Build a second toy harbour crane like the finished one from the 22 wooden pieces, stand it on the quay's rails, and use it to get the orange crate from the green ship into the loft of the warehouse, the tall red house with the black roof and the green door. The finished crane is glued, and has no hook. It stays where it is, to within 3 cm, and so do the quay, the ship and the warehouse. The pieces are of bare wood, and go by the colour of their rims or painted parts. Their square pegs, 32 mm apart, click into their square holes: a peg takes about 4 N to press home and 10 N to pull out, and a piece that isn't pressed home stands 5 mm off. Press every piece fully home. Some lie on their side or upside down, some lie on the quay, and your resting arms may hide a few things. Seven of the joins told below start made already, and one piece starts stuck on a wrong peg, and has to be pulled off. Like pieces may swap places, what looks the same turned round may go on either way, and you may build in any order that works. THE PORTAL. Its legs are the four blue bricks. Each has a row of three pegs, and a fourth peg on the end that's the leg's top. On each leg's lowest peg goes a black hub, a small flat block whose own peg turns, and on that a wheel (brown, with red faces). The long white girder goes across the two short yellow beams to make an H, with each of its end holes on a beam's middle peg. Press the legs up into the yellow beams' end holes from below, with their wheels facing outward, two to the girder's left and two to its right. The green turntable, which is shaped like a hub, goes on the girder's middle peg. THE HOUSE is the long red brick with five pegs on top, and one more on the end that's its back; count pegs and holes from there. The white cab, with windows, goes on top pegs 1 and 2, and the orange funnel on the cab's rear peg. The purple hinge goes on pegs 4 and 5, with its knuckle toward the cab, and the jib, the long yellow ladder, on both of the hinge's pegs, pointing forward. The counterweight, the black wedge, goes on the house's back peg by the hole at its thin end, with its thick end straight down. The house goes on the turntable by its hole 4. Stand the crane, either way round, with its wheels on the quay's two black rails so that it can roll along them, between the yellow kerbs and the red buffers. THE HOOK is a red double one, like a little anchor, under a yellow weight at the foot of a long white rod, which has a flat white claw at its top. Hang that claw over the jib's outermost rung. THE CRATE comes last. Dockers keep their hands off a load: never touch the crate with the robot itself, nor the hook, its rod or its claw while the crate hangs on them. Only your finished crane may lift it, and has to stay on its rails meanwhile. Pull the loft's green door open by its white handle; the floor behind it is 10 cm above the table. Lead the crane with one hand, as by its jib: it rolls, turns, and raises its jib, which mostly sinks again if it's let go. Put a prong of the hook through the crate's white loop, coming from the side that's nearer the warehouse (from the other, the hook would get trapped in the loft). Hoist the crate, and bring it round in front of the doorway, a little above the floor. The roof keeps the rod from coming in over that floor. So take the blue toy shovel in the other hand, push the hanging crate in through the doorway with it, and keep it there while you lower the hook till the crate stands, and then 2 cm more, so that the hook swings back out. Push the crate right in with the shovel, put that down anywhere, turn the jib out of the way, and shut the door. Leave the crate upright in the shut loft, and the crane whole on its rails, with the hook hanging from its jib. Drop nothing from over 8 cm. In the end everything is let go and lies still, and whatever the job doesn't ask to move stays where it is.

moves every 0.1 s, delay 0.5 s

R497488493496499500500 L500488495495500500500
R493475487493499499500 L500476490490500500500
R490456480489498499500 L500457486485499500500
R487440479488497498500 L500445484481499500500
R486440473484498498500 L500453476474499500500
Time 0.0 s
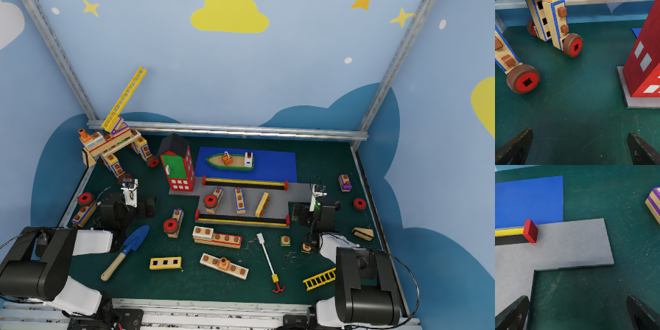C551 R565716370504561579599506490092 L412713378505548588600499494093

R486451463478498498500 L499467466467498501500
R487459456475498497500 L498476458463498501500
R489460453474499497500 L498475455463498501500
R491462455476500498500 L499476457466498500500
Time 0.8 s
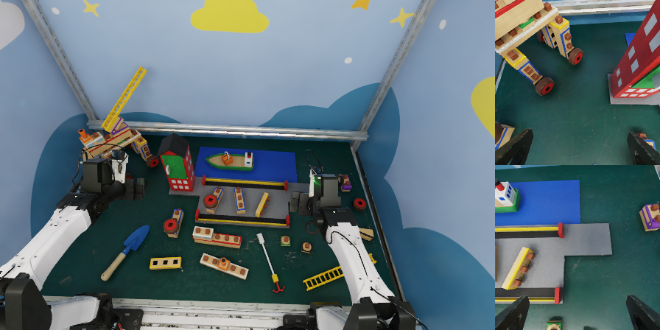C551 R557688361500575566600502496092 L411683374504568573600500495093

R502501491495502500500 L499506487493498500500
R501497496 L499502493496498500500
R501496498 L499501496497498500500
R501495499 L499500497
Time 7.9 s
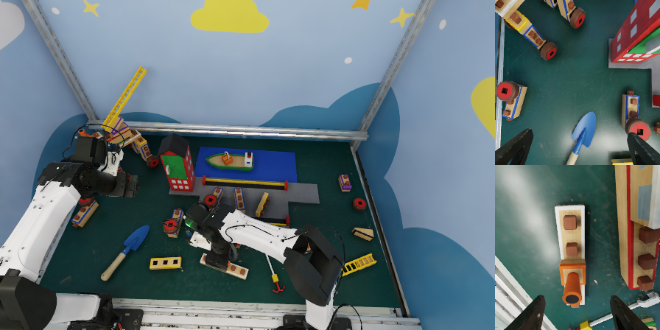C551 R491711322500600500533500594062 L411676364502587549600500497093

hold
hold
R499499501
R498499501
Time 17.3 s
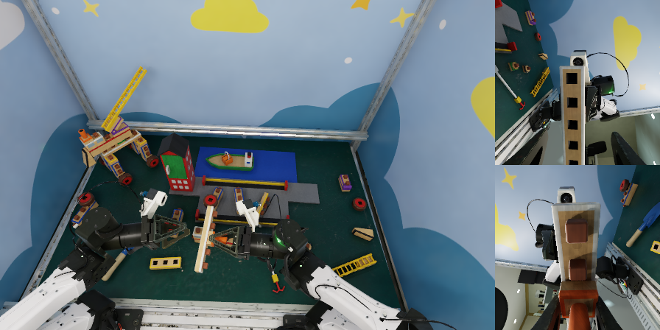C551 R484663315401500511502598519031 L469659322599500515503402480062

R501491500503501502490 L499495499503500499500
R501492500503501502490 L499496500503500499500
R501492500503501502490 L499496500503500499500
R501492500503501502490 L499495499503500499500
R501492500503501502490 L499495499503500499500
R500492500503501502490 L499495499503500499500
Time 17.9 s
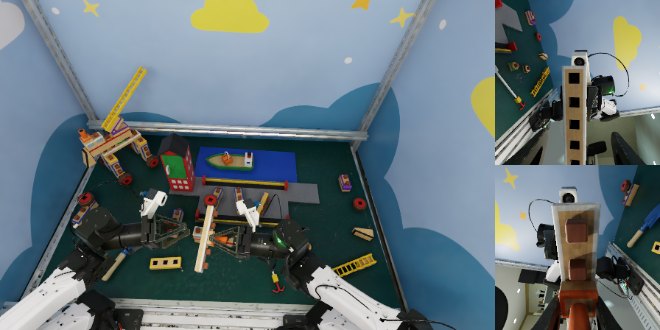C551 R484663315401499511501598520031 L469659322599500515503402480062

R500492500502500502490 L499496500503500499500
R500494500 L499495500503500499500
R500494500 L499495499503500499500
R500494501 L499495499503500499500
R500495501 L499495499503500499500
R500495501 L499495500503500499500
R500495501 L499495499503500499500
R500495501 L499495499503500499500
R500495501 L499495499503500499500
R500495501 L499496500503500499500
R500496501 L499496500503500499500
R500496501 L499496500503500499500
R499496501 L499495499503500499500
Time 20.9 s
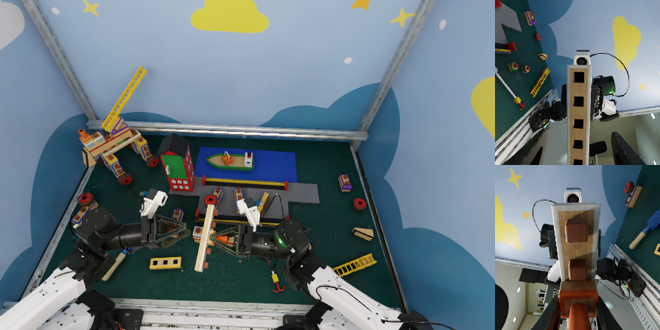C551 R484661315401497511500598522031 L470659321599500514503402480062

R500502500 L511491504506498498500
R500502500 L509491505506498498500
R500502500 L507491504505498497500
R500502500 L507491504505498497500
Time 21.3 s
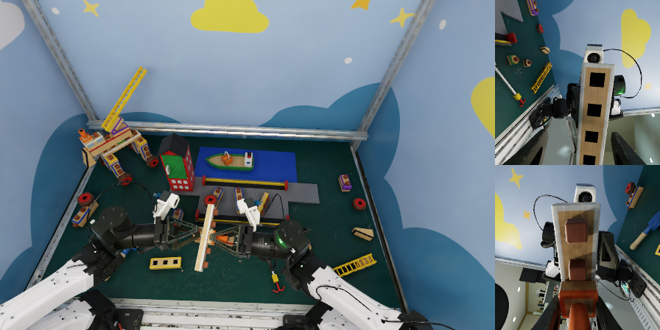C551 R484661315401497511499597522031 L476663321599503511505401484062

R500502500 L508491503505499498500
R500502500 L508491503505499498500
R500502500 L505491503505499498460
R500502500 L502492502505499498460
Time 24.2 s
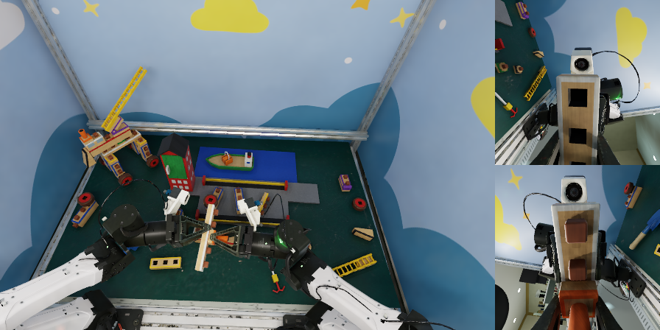C551 R484661315401497511500598521031 L483659322599500511503402479031

R506502504 L490491514503492497490
R506503503 L490491513502492498490
R506504503 L490493512502493498490
R502505499 L493495508501495499490
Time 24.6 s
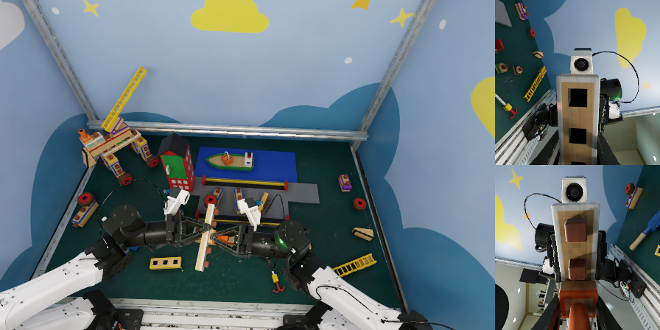C551 R484661315401497511499598522031 L483659322599500512502402479031

R500508499497500498490 L496497503
R499510500496500497490 L497497501
R500511502496501497490 L497497500
R500511502496501497490 L497497499
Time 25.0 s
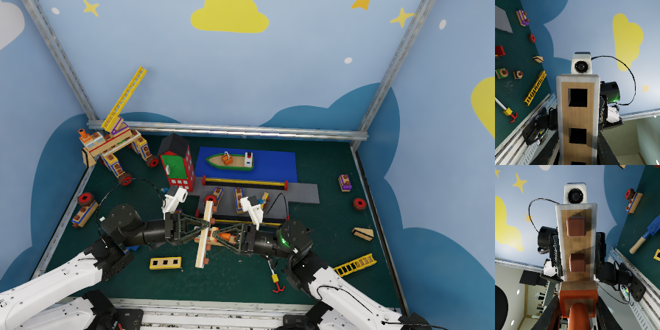C551 R486660317401495514498597524031 L482658325599498516502403477031

R499512502496501496490 L497497499
R499512502496501496490 L497497499
R499512502496501496490 L497497499
R499512502495501496490 L497497499
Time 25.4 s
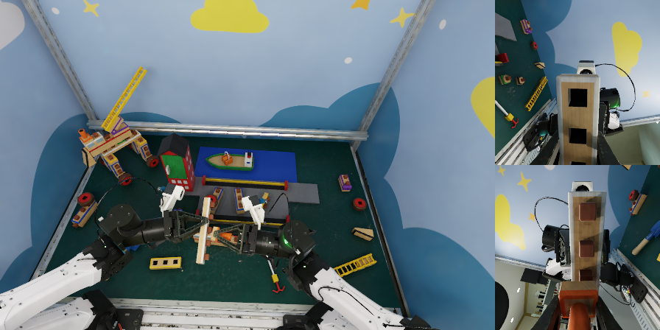C551 R486659316401493513497597526031 L481658326598498520503403477031

R499512502495501496490 L497497499
R499512502495501496490 L498497498
R499512501495501496490 L499497497
R499512501495501496490 L500498497
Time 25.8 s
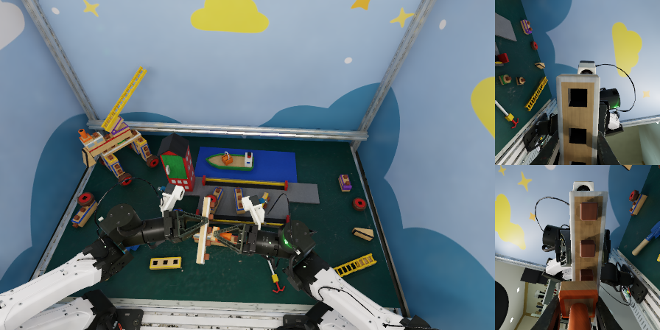C551 R486658316401493513497596526031 L481658326598498520503403477031

R499512501495500496490 L500498497
R499513502495500496490 L500498497
R499514502495501496490 L500498497
R499513503495501496490 L500498498
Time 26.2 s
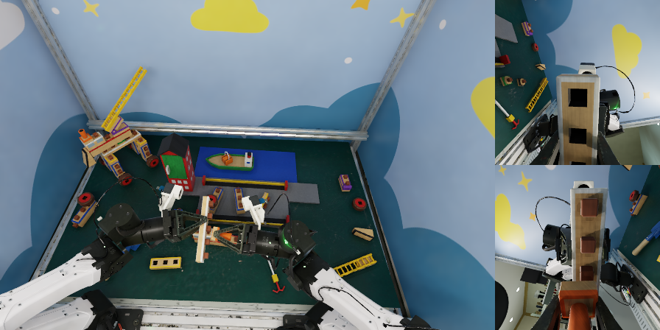C551 R487658316401493513497596527031 L480657327598498521503403477031

R499513503495501496490 L500498498
R499513503495501496490 L500498498
R499513503495501496490 L500498498
R499513503495501496490 L500498499
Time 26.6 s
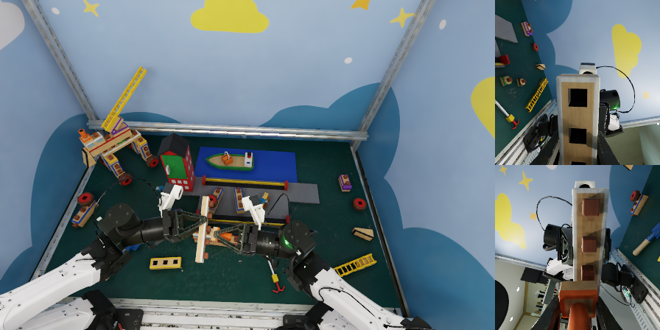C551 R487658316401493513496596527031 L480657327598498521503403477031

R499513503495501496490 L500498499
R499513503495501496490 L500499499
R505516504493503494490 L486497502501497499490
R511518506491506492490 L471495505501492499490
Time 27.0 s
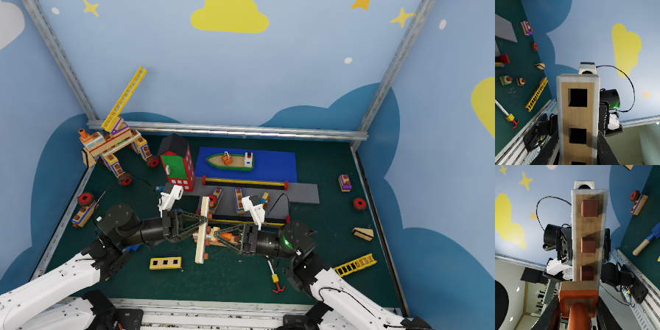C551 R487658316401493513496596527030 L480657327598498520503403477031

R511515504492505493490 L473496504501493499490
R505515508492506491490 L471501502499492500490
R498520511490507488490 L470509505496491502490
R495521515488509486490 L461513508495487502490
R496510513492507490490 L473510505495491502490
R494507513493507489490 L474512504495491502490
R493508514493507487490 L471513506494489501490
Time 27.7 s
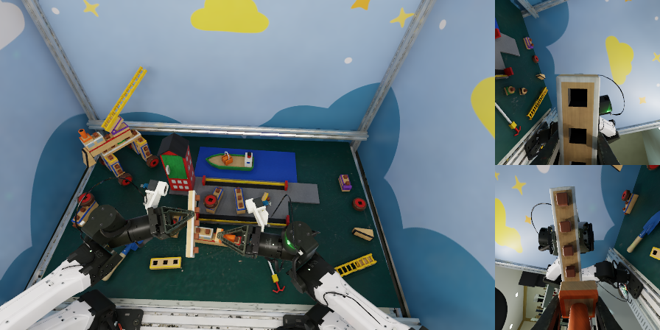C551 R489661316401497516501598522030 L472653329596494528502404473031

R491508514493507486490 L467514509494487501490
R491511515493507483490 L464514509494485501490
R490514516493508481490 L464512508495485500490
R492513514494507483490 L470514507494487500490
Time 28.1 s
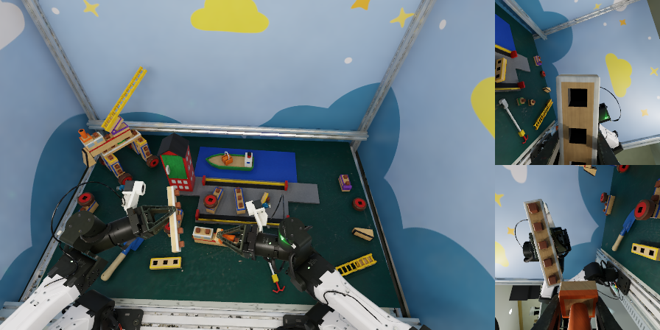C551 R488667319403511522513599511030 L460652331591493541505404472031

R493515514495507481490 L469517508493486500490
R493516515495506480490 L467516508494485499490
R493511513496505483490 L471514507495487499490
R493512512497505481490 L470515507495487498490
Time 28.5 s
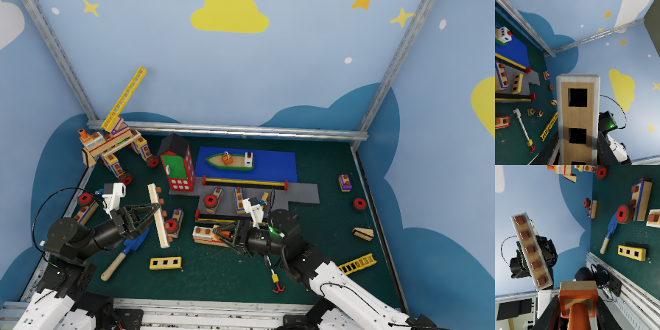C551 R486670323407525526527596502031 L448652334582493557510404473031

R493514511497504479490 L467515508495486498490
R494511510497503482490 L471514507495487498490
R495513512498503481490 L470514507496487498490
R497515511498503479490 L468515507496487498490
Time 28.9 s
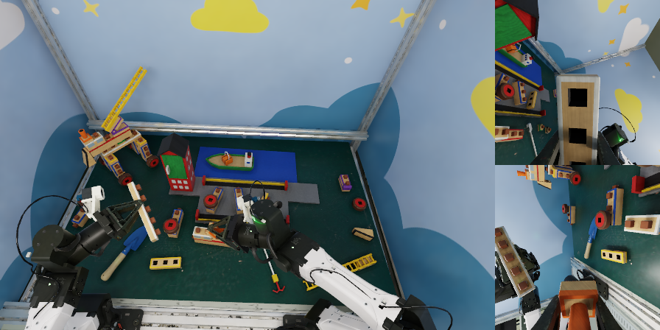C551 R482675327414543528543590494031 L437653337569493572516404476031

R495512509498502481490 L468515508497487498490
R496512509498502481490 L466515508497487498490
R498513508499502480490 L467515508499488498490
R497513508499501480490 L463514509500487498490
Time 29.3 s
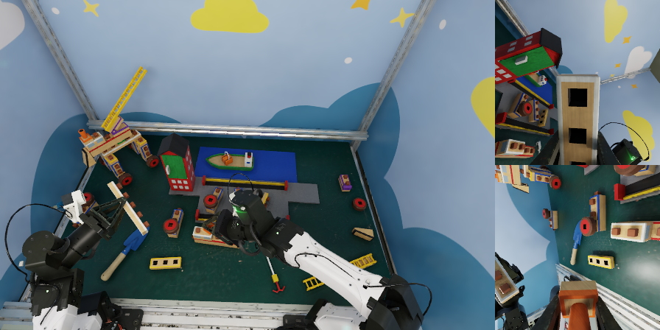C551 R479678330423557528556582490030 L426656339556494583520404480031

R497514508499501480490 L462518510500488498490
R498515507499500479490 L463519509500489499490
R499515507499500479490 L463519509501490500490
R502511504499500483490 L475512506502494500490
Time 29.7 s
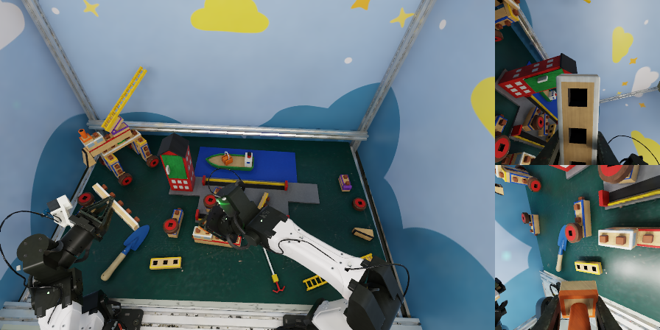C551 R476683334435571528571569487031 L414660342540496592522403486031

R502515505499500480490 L478515505502495501490
R500517507500499477490 L479517505503496502490
R499515506500499480490 L484515504503497502490
R502521505500499478490 L492508502502499501490
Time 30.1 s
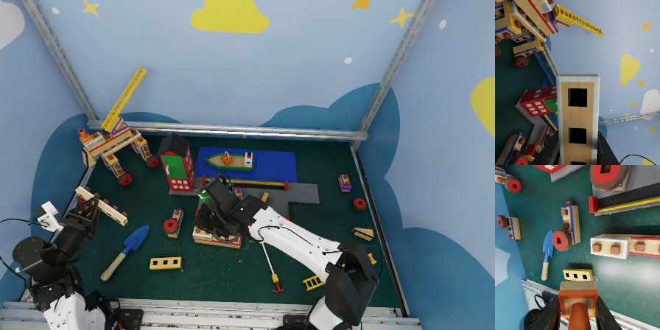C551 R473687337449582527582556486031 L401666345524498597522403492031

R506523504499499477490 L500496500504501503490
R504517505500499481490 L502492499504501503490
R507520501499499486490 L502496499503501502490
R512518498499500490490 L502498499
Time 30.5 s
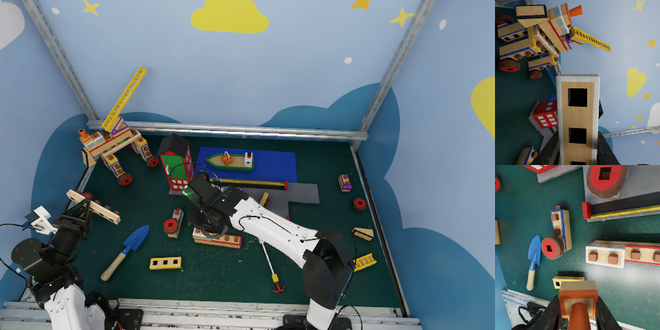C551 R469690340461589526590543488030 L392673347516499599522402495031

R511516498499501493490
R510517497499501493490 L501502500
R509517498499501494490 L501502500
R507515499500501495490 L501503500
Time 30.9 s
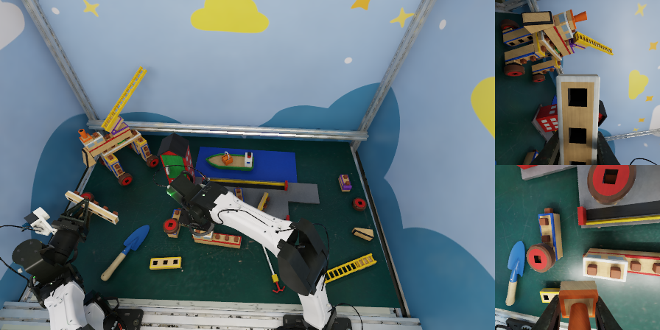C551 R467696343475594525595528490030 L390674348515497599523403494031

R506516499500501495490 L501504500
R506517498499501495490 L501504500
R506516498499500496490 L501504500
R506515498499500496490 L501504500
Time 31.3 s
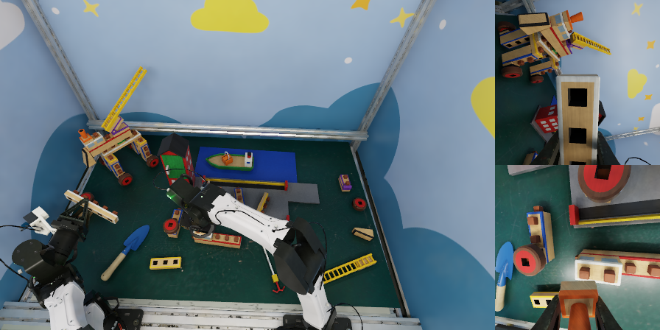C551 R468699342478594524596525490031 L391673348515496599525403492031

R506512498499501495490 L501504500
R505508498499501496490 L501504500
R505507498499501496490 L501504500
R505507498499501496490 L501504500
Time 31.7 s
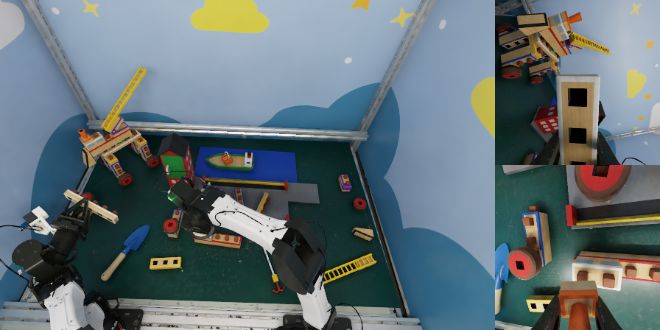C551 R468702343478594525596525490030 L391673348515496599525404492031

R506507498499501496490 L501503500
R506508498499501495490
R506508498499501495490
R506507497499501496490
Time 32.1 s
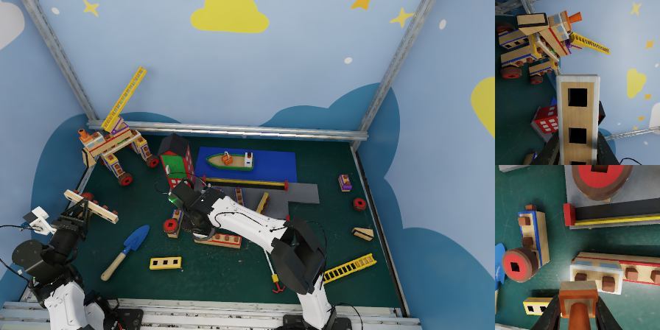C551 R468703343479594525596525490031 L391673348515496599525404492031

R506507497499501496490
R506507497498501496490
R506507497498501496490
R506506497499501496490
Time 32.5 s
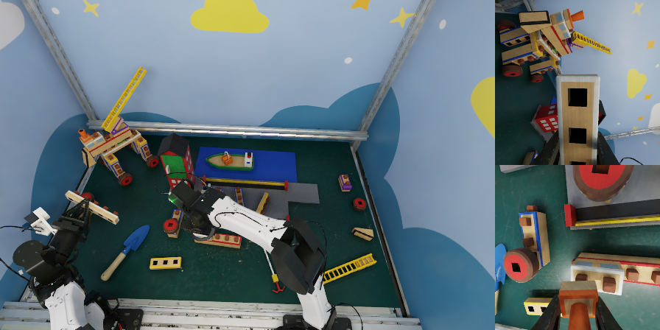C551 R468703343478594525596525490031 L391674348516496599524403492031

R506506497499501496490
R504507495498501497490
R502507493
R502509493498500498490
R503511494
R504511496498501497490
R503507497
R502505498
R503505497
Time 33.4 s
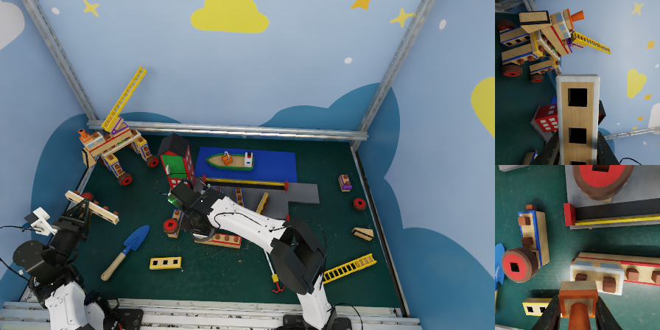C551 R468704342479594525597524491030 L391674348516496599524403492031

R503505497
R503505497
R503505497
R503506497
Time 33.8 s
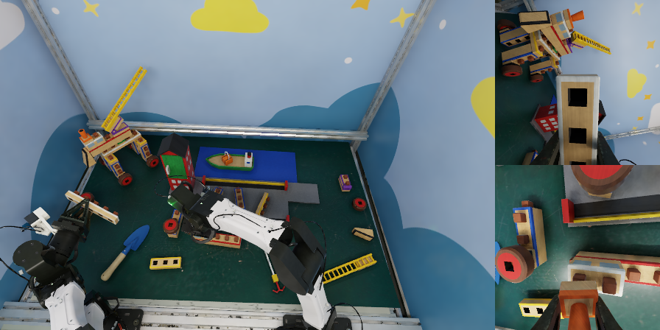C551 R468706342479595525597524491030 L391674348516496599524403492031

R503505497
R503505498
R503505498
R503505498
R503505498
R503505498
R503504498
R503503498
R503502498
R503502498
R503502498
R502501499
R502501499
R502501499
R502501499
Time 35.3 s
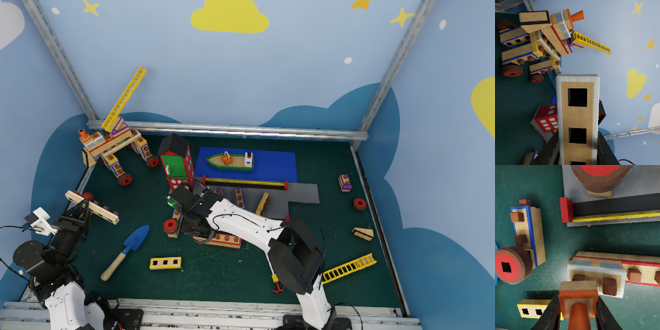C551 R468706341480595524597523491030 L391674348516496599524403492031

R502501499
R502500499
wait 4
R500501500
R500503500
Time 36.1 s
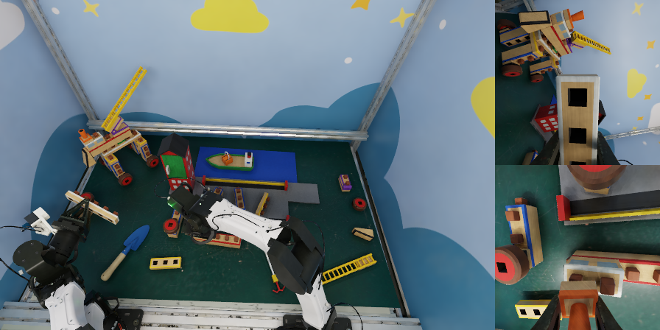C551 R469707341481595523597522490030 L391674348516496599524403492031

R500505500
R500507501
R500507501
R499505501
R499504501
R499504501
R499504501
R499504501
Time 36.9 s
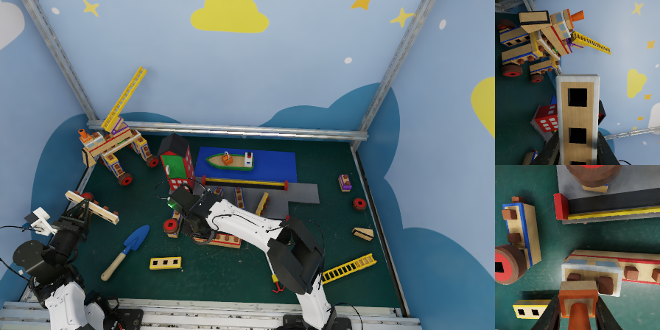C551 R469707341482596523597521490031 L391674348516496599524403492031

R499504501
R499503501
R499503501
R499503501
R499503501
R499503501
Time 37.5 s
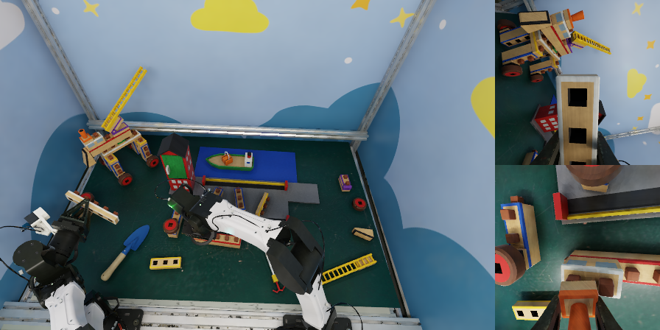C551 R469708341482596523597521490031 L391674348516496599524403492031

R500503501
R501503501
R501503500
R502503500
R502503500
R500502502
R498501504500501499490
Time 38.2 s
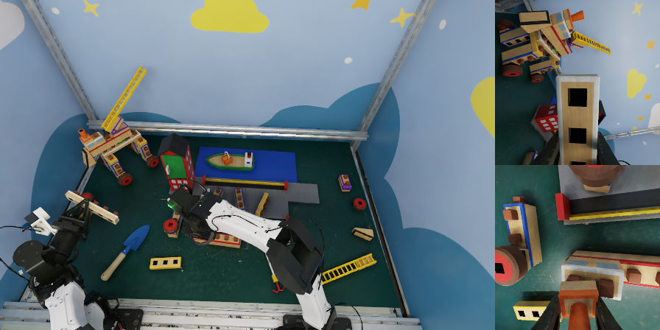C551 R468708341481595524597522490030 L391674348516496599524403492031

R496500506
R494498508
R493498509500502499490
R495498506
R498499502
hold
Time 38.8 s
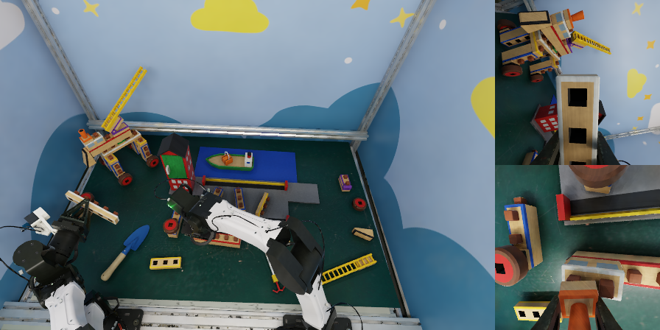C551 R468708341481595524597522490031 L391674348516496599524403492031

hold
hold
hold
hold
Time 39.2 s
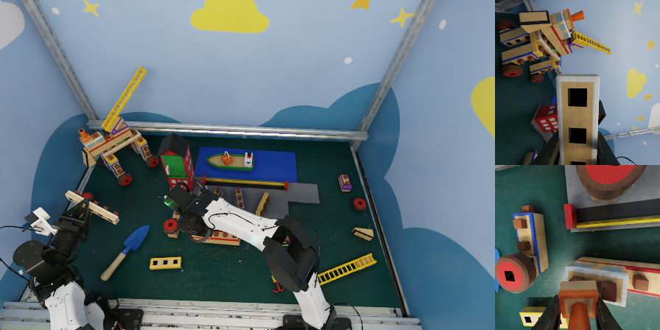C551 R466707343481595526597522489030 L391674348516496599524403492031

R501501498498500499490
R501502497
R501502497498499499490
R502502497
